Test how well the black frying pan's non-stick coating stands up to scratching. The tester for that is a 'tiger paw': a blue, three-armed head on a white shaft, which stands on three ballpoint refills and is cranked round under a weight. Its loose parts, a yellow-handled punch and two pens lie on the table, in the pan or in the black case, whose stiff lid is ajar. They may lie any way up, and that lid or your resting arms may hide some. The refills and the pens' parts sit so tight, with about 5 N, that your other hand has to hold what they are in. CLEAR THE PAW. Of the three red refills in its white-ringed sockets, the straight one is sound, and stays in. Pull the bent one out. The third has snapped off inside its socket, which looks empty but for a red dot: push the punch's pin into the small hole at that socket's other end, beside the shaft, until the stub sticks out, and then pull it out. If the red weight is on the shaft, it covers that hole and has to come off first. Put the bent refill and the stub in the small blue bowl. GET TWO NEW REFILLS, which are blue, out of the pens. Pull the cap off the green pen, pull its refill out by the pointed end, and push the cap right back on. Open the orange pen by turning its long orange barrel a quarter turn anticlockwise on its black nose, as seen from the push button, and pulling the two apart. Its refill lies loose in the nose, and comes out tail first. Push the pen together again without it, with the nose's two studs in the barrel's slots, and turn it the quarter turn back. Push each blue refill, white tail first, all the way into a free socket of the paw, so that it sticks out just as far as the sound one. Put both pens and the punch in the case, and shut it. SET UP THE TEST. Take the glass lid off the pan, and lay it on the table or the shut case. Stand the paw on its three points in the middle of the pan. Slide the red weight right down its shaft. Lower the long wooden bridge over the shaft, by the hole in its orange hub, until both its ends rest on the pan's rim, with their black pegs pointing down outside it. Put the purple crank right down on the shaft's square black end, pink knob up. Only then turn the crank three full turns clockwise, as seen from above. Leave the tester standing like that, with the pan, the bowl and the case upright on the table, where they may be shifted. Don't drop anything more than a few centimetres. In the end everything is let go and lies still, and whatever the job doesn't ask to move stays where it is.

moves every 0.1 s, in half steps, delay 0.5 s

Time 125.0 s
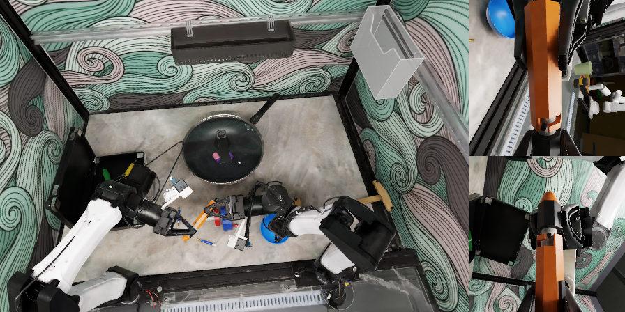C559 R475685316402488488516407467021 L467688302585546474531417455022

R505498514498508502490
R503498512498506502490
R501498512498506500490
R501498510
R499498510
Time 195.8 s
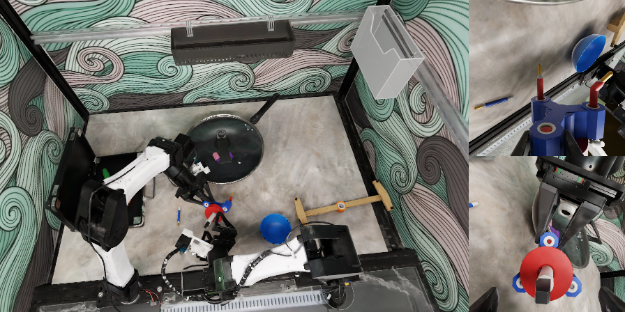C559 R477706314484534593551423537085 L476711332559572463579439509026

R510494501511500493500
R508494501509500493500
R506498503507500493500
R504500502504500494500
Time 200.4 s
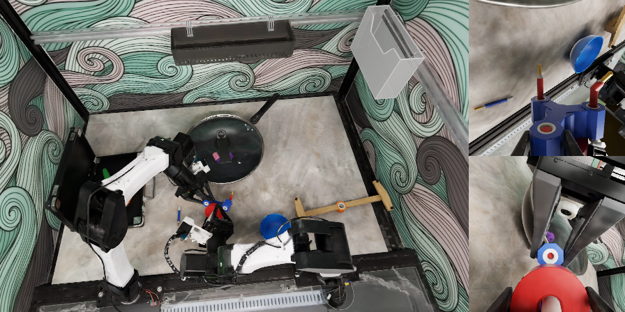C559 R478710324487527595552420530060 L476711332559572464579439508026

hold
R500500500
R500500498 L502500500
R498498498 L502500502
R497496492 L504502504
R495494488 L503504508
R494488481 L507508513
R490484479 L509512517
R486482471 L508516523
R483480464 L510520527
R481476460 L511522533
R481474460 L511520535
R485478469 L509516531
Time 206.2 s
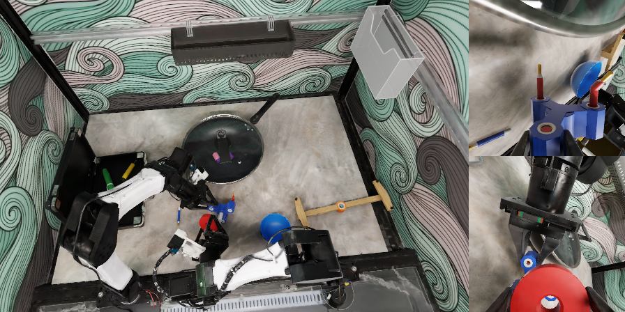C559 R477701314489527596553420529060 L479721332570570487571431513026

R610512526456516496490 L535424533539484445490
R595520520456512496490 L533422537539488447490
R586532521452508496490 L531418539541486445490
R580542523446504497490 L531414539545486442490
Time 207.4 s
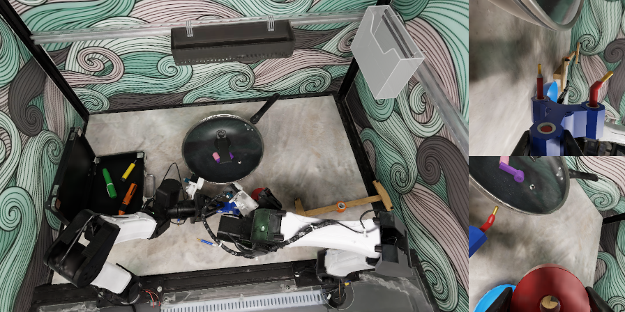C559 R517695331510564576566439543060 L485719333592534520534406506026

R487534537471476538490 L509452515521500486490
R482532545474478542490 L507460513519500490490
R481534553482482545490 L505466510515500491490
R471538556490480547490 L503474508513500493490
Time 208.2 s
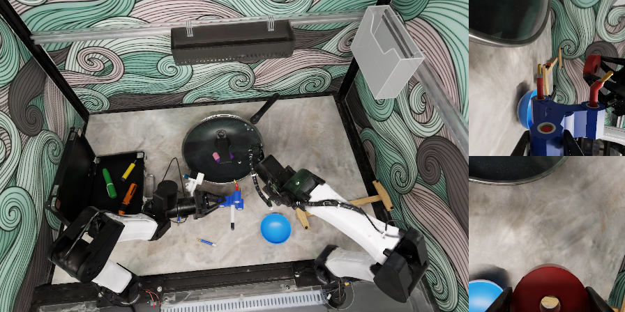C559 R534703347507585552577462551060 L486714335594524524526403498026

R458534549507488541490
R460532551509490539490
R463536553509492541490
R471552556507496541490
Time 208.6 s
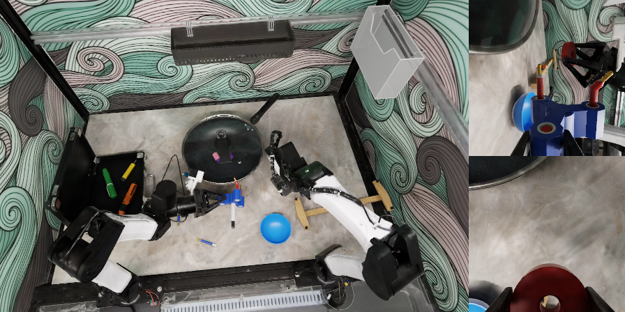C559 R539715355498589545584477549060 L487712335594521525523403494026

R472540544507496535490
R467538539509494535490
R463530539513492535490
R462534541511492535490
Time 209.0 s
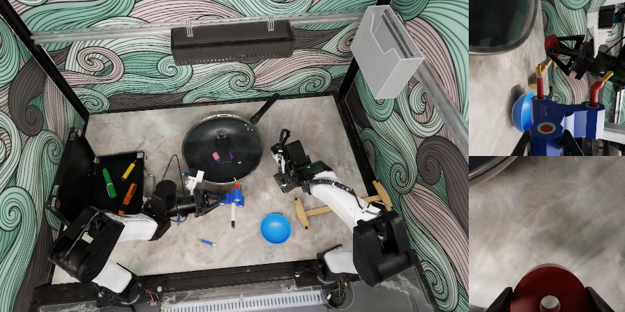C559 R541723360493590544587484546060 L487712335594521525523403494026

R465530533509492533490
R459522529511490531490
R456512522514488529490
R454510518514488527490
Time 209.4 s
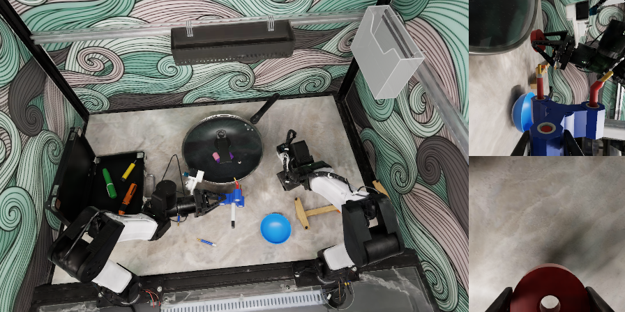C559 R544733365492590542591489541060 L487712335594521525523403494026

R456508516512488527490
R457506514512488527490
R457502512510488527490
R459508507508488525490
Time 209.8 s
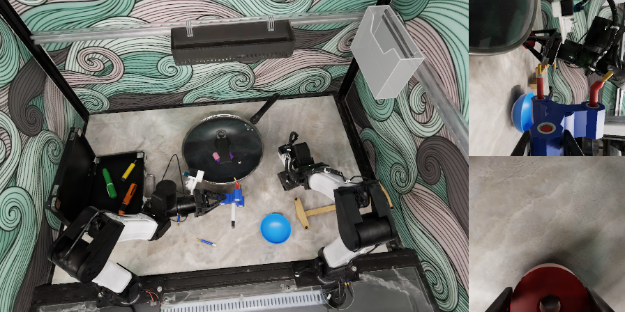C559 R545740367491591541592491538060 L487711335595521525523403494026

R462514501506488523490
R462516499504488522490
R462516493500488522490
R465516489498486520490
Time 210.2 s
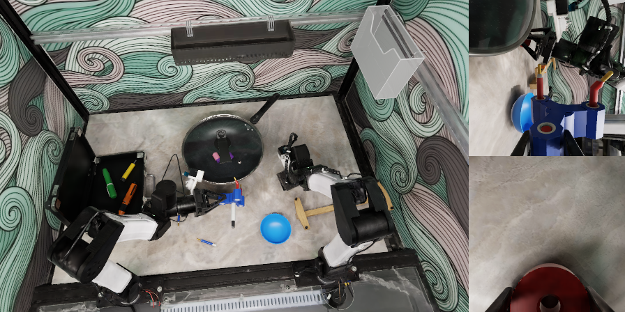C559 R545741369490589544592492538060 L487711335595521525523403494026

R467516485496486520527
R467516483496486520527
R467516483496486520524
R465514483496486520500
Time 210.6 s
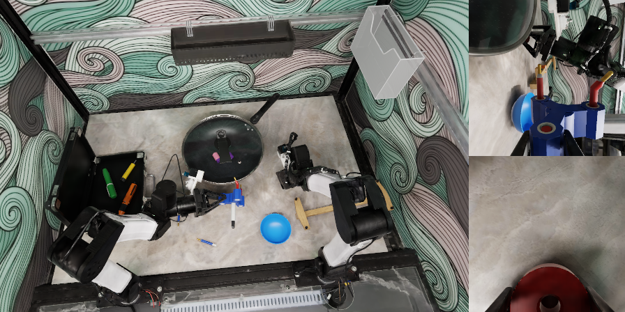C559 R544742371489587547592492537060 L487711335595521525523403494026

R467514481494486518500
R469512481495488516500
R475512482493490513500
R481510482493492509500
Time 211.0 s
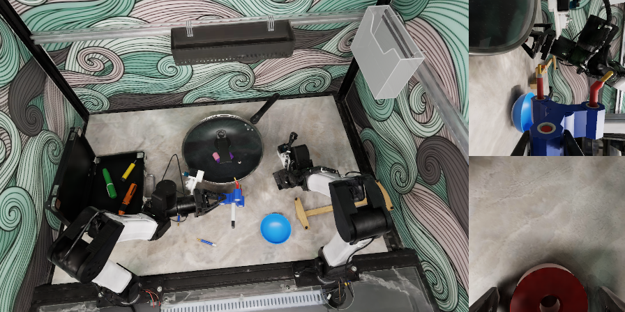C559 R544742372488587548592492537085 L487711335594521525523403494026

R487510483494494505500
R489508485494494503500
R493508487494496501500
R499508488494498501500
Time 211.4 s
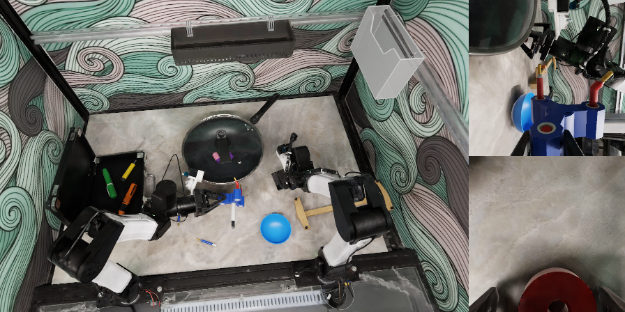C559 R541742371482585549592497540085 L487711335594521525523403494026

R499508488494498501500
R499506490494498499500
R499506490
R499506492
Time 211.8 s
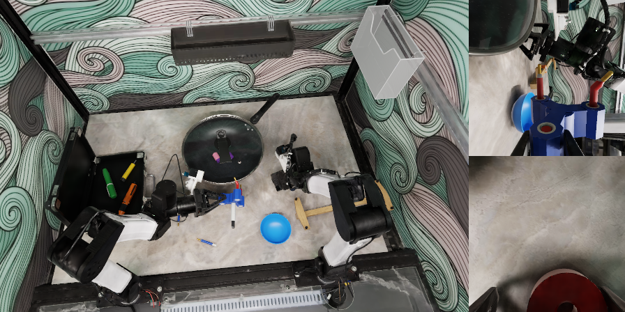C559 R541743371480585548591499541085 L487711335594521525523403494026

R499504494
R499504494
R499504494
R501492490
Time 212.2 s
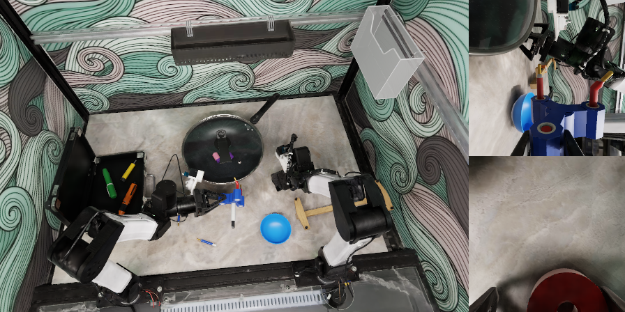C559 R541743370479586547591500541085 L487711335594521525523403494026

R503482486
R500456474496500502500
R499430466496500506500
R496426478499502506500
R481414482503502514500
R467410485502504520500
R457398486504506526500
R451390486503508530500 L504496500500496500490
R449392484501510532500 L510494499500494500490
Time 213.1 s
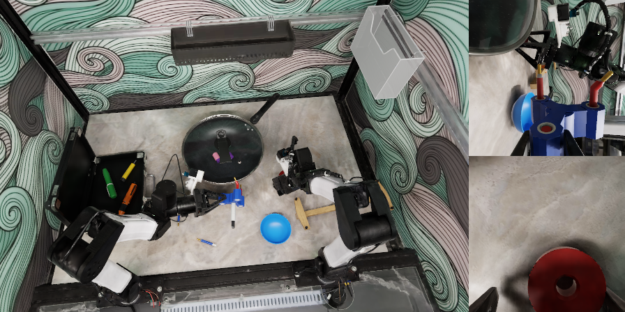C559 R541740362478590538590504543085 L487711335594521525523403494026

R448396479499512534500 L512492499500490500490
R458414492502510526500 L510496501498490500490
R457414490502510528460 L516500503498480498490
R455410488501510530460 L522506504498472498490
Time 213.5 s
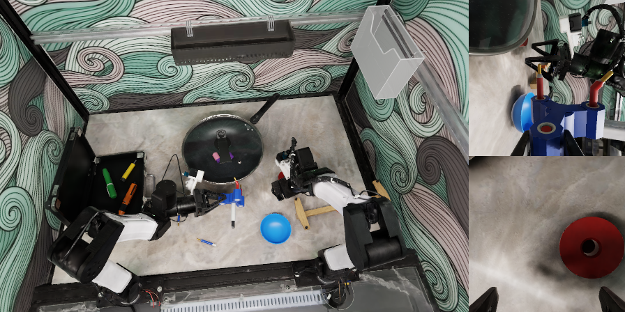C559 R536731352469591529589517542085 L487711335595521525523403493026

R447398481501510532478 L530508501500468496490
R456406496508510529500 L518512506498470496490
R456408494506510529500 L513528513498464496490
R458414492504512528500 L513542515498462498490
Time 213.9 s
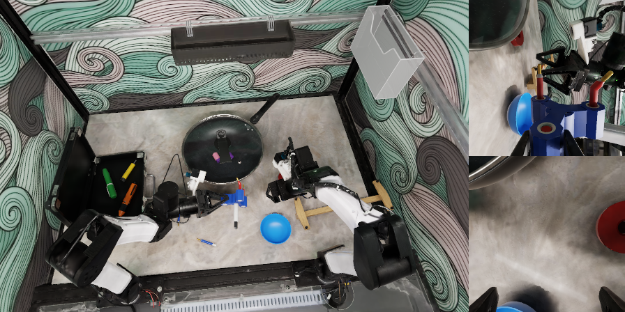C559 R530723345460590520587530538057 L490710334594520528523403493026

R457412492506510529500 L513550513496462498490
R458412498508510527500 L509542509498466498490
R469424511512510523500 L497524516501470494490
R473430516514508521500 L492520517501472494490
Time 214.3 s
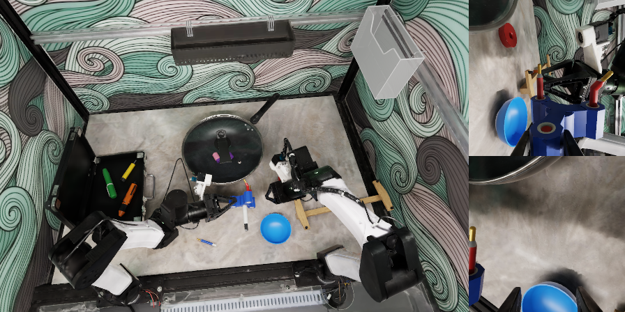C559 R525717339453587515585541534046 L496708332592517535522403492026

R474434518514508519500 L493524515501476494490
R472432518516506519500 L495530508498480496490
R472432520518506520500 L493530507498482498490
R464436523522502522500 L489528507498484502490
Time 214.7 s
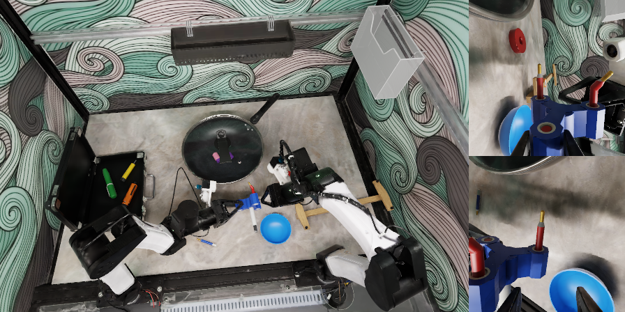C559 R520711332446583509582550528046 L501715332587518546523403495026

R458440524524498522500 L487526509496486504490
R454446524524496522500 L485528507494488503490
R450450526524496524500 L486530505494490505490
R452448526524494524500 L488530505494490505490
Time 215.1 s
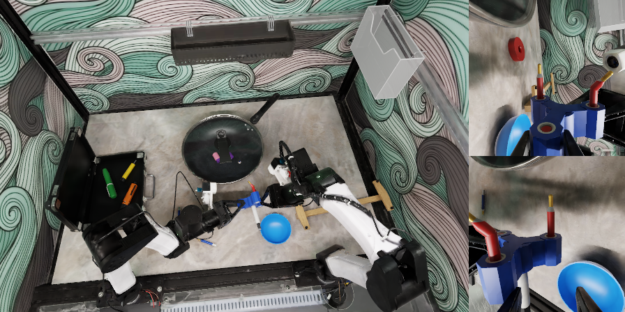C559 R521710331447584509583550522045 L502715332585514550520402494026

R454448526524494526500 L490530503494492505490
R454448524522492526500 L490528503494494505490
R454448522522492526500 L492528501494494505490
R454446522522492526500 L492528501494494503490
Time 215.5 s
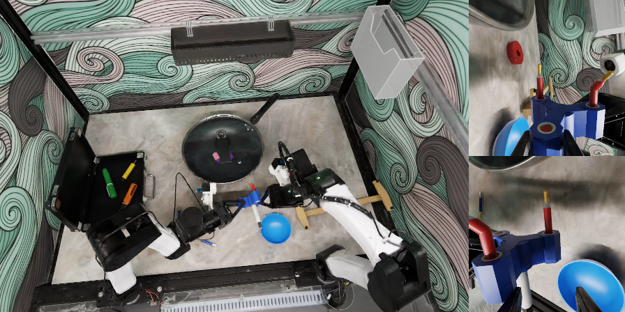C559 R521710331448585510585549521045 L502715333584513553520402494026

R454446522522492526500 L492528501494494505490
R456448522522492526500 L492530501494494505490
R456448522522492526500 L492528501494494505490
R454446522522492526500 L492528501494494505490
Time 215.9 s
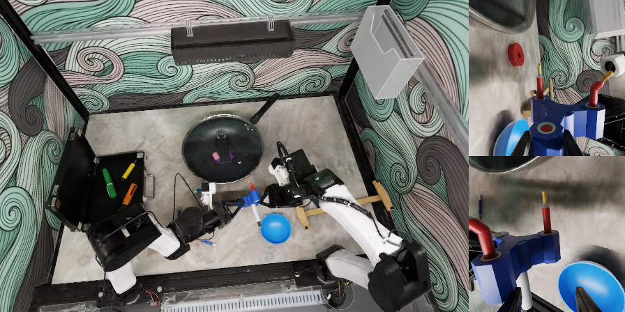C559 R521710331448585511585549520045 L501715333584513553520402494026

R460444523522492526500 L492530501494494505490
R464442521522490526500 L492530501494494505490
R474436520522490526500 L492528501494494505490
R487430517522490524500 L492528501494494505490
R496426518522492524500 L492530501494494505490
R504422520526494522500 L492528501494494505490
R504430528527498516500 L492520501496496504490
R499442530527498512500 L494508499
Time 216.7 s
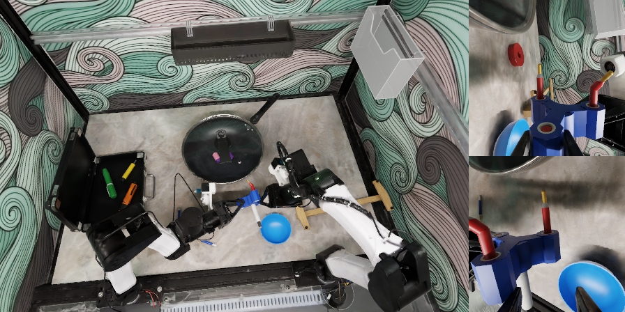C559 R521710331448585510585549520045 L501715333584513553520402494026

R483454533527498510500 L494502497
R475462536527502510500 L496502498
R474462540527502508500
R474466542527504508500 L500494500
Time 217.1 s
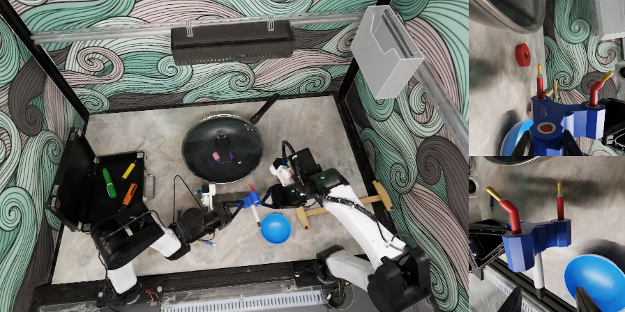C559 R522706329442581507580555523045 L501718334582517555522403497026

R476470544525506508500 L500494500
R476474546525508508500 L500494500
R476476546523508508500 L500494500
R482476545524508506500 L502496500
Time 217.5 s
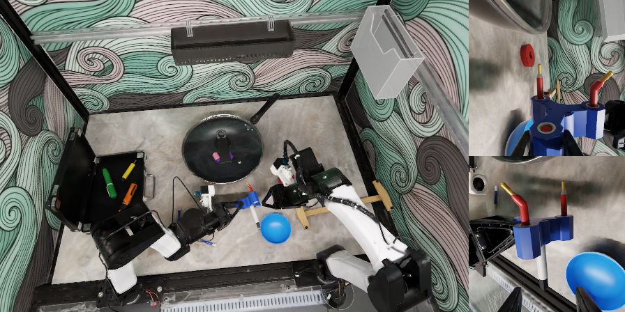C559 R520706328441581506579556525045 L500719333582518555523403498026

R482476545524508506500
R482476545526510506500
R484474543526510506500
R488474543524510506500
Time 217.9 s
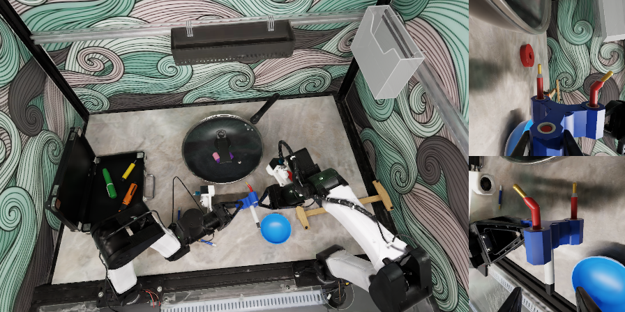C559 R517706328440580505578557525045 L500719333582517555522403497026

R492470543526508506500
R492470543526508506500
R492470543526508506500
R492470543524508506500
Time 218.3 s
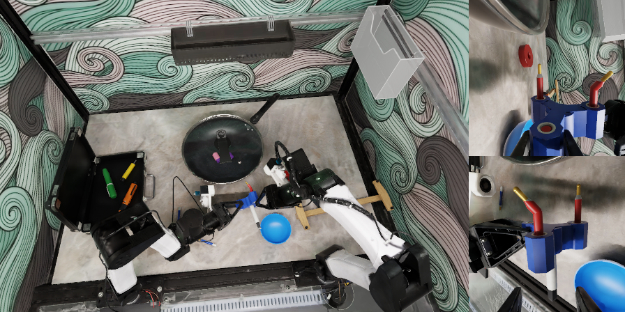C559 R516707328440580506578557525045 L500719333582517555522403497026

R493470538522506506500
R493472532519504508500
R492474523515502507500
R494480518512502505500
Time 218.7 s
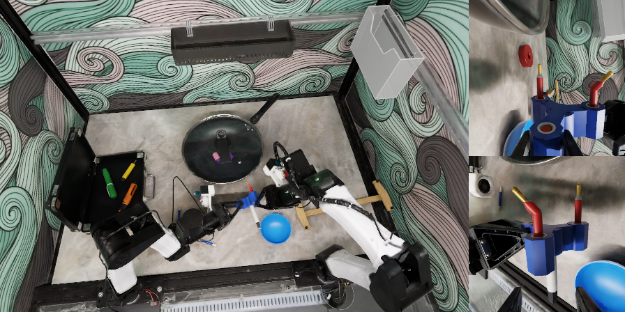C559 R516707330441580508579556525045 L500719333582517555522403497026

R495488510506500503500
R497494506
R500494502
R500498500
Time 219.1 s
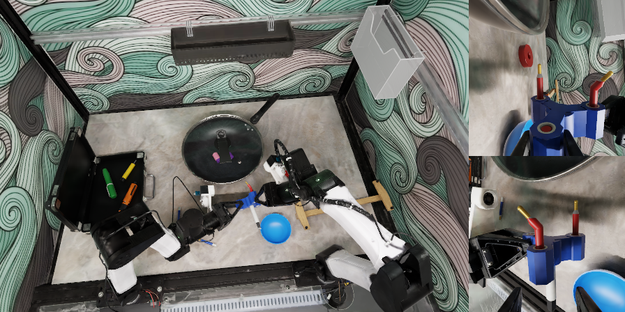C559 R515704333439578515578556528045 L500719333582517555522403497026

hold
hold
hold
R494508499
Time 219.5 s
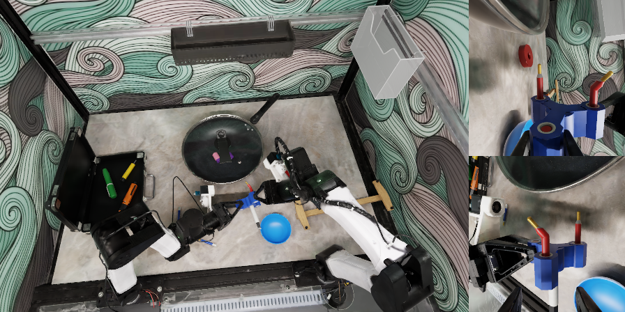C559 R515703334439577517578556529045 L500719333582517555522403497026

R488512501
R482520504
R478528504
R480532504
R486536503498502500500
R488536501
R492532499
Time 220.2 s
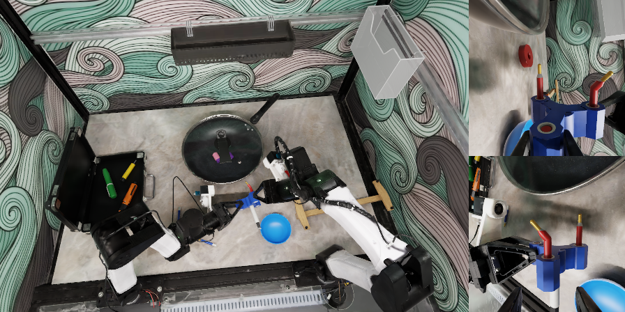C559 R514703334438577517577556530045 L500719333582517555522403497026

R492532499
R492532499
R492536499
R494532497
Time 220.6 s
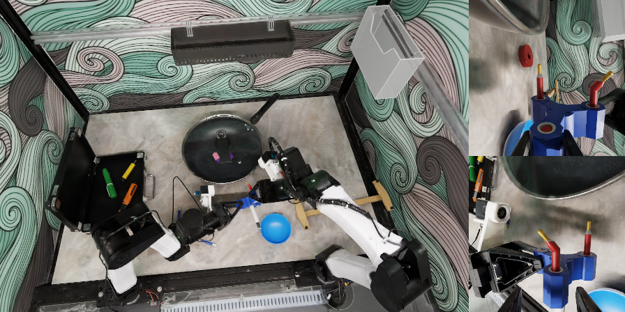C559 R510705335437576517577557531045 L500719333582517555522403497026

R498528496
R501524494
R503524492
R503526492496502496500
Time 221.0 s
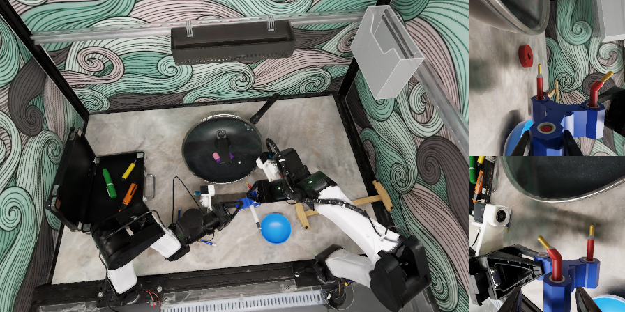C559 R509706336437575518576557531045 L500719333582517555522403497026

R503526492496502496500
R503520492
R502510498
hold
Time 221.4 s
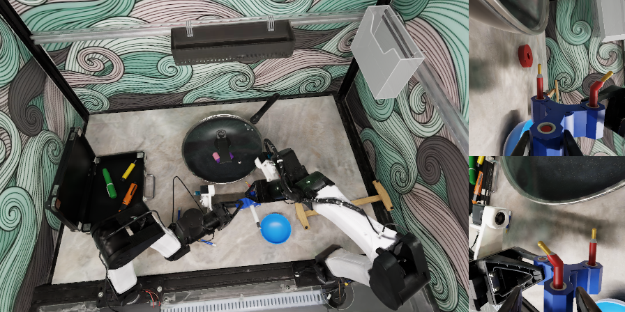C559 R508707337437575518576557531045 L500719333582517555522403497026

hold
R500502498498500500460
R500502498498500500460
R500500498498500500477
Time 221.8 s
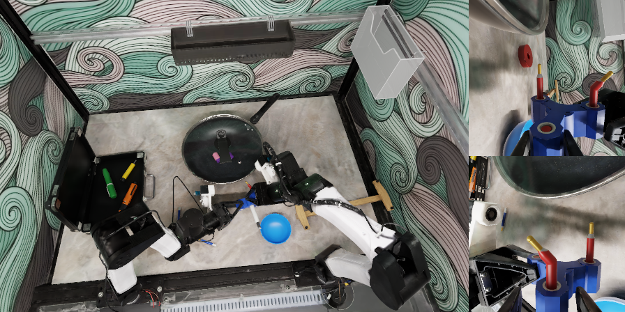C559 R509710336438576518577556529045 L500719333582517555522403497026

R500500498498500500478
R500500498500498500478
R500500498500498500478
hold
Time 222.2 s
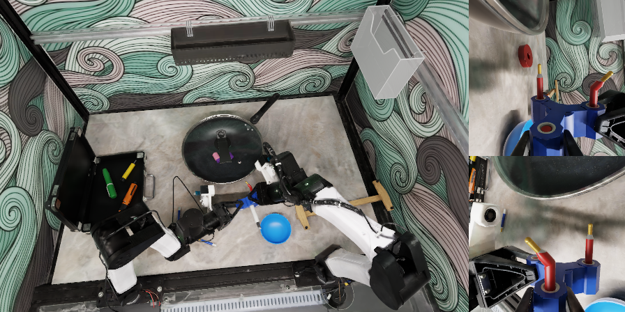C559 R509710336438577518578556529024 L500719333582517555522403497026

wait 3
L500500500500500500522
L500500500500500500522
L500500500500500500520
R498496502 L498508498
R498494504 L491510493
R498494504 L487510491
R498494502 L462504475
R498494502 L437500458
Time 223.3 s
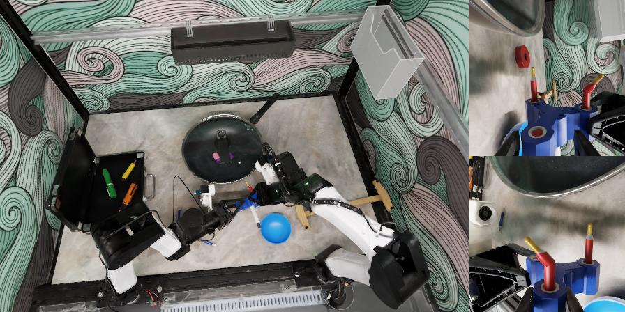C559 R509711335439578517578555529024 L501717334582515555520402496046

R498494502 L426490455499500506500
R498494502 L431484466504502504500
R498494502 L426494494504504518500
R498494502 L419518511503506532500
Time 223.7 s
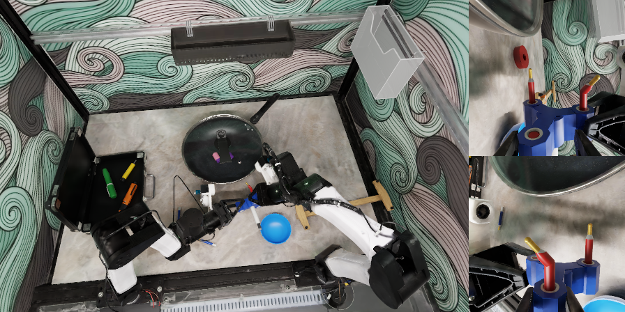C559 R509711335439578517578555529024 L500718333582516555521402496047

R498494502 L441528507499508532500
R498496502 L444548501497512540500
L438566499492516547500
L431556504494514546500
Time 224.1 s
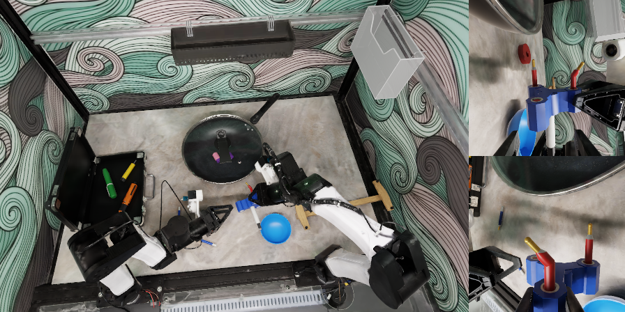C559 R509711335439577517578555529024 L487713329581515557523403493047

L429544508496514546490
L433542504496518548490
L438540503496518544494
L432542502496518544500
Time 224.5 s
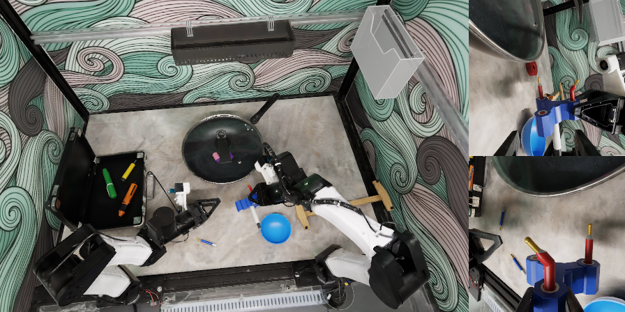C559 R509710335438577517578556530024 L478714333578524558535407490047

L430544500494518546500
L434536500494518542500
L432528502497518540500
L430528502497518540500
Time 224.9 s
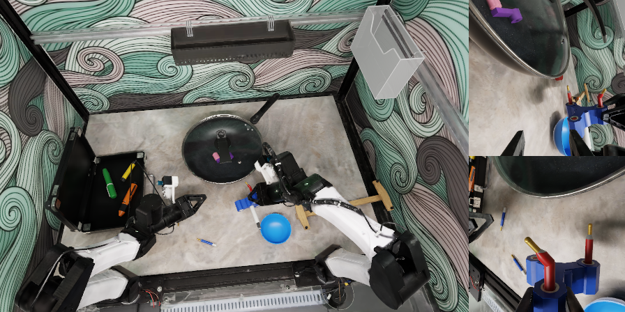C559 R509710335438577517577556530024 L465716340572539558555417487038

L434528498497516538500
L434532500495518540500
L430534500495518540500
L434532502495516536500
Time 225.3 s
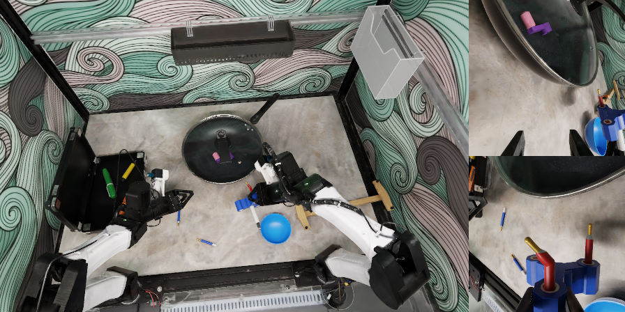C559 R509710335438577517577556530024 L454719344565550556568428485038

L432528502495516538500
L429528504495514540500
L429524506497512538500
L425526508497510538500
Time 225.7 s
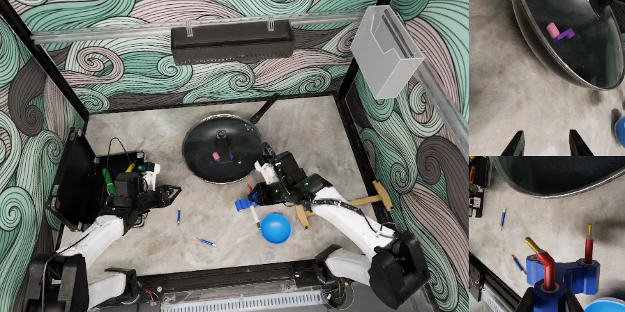C559 R509710335438577517577556530024 L441721350555562556581445480038

L421528507497510540500
L427524508495510538500
L425522510497510540500
L421522511497510540500
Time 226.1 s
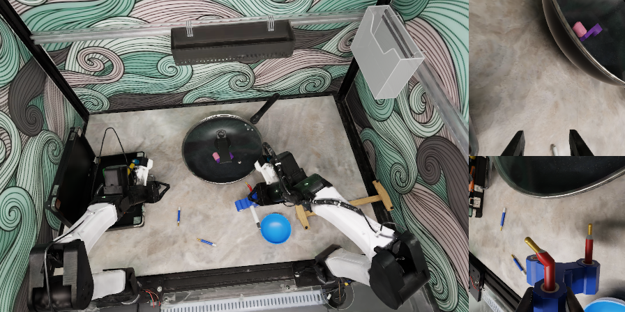C559 R509710335438577517577556530024 L431722353547569555588459476038

L425522510497508536500
L423522511497508538500
L423520513497508538500
L427518512497508536500
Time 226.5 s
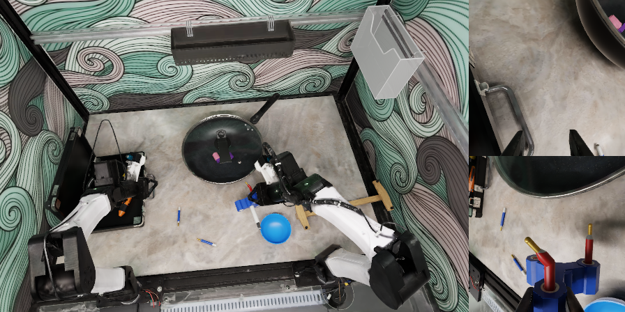C559 R509710335438577517577556530024 L420724358536575555593477472038

L431516510495506534500
L441514507496506528500
L449512508498506524500
L457510504498504520500
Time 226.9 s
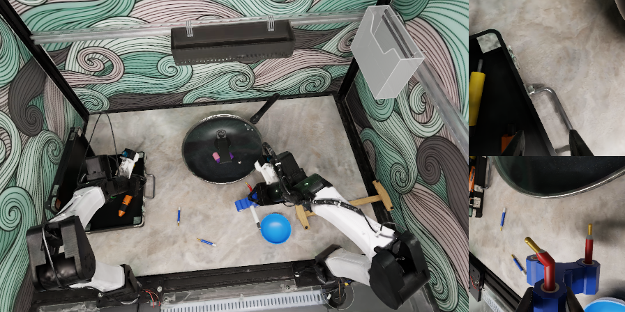C559 R509710335438577517577556530024 L408726362523579557595495468038

L466510503497502516500
L472508504497502514500
L480506502497500510500
L482506498497500508500
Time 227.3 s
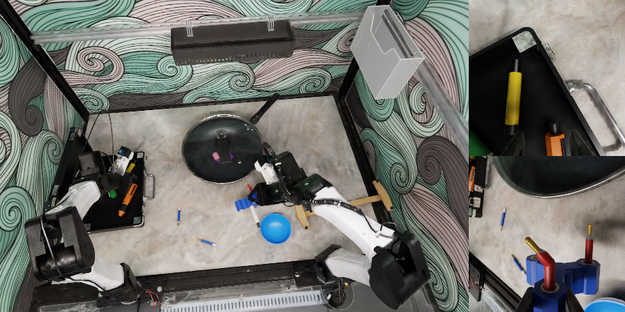C559 R509710335438577517577556530024 L398727365512581557593510466038

L482506498496500506500
L478508500496500506500
L476508500495500508500
L482508496496500506500
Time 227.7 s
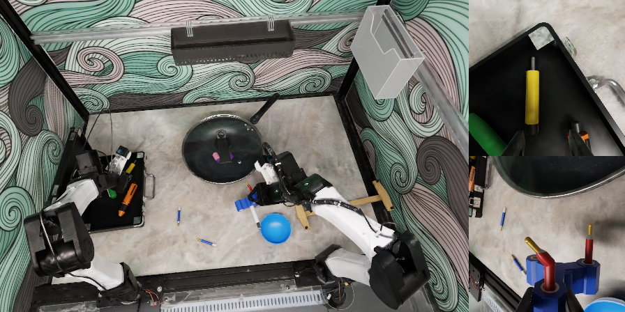C559 R509710335438577517577556530024 L394728367507581558591518464038

L488506495
L493506493
L495506494
L495508494
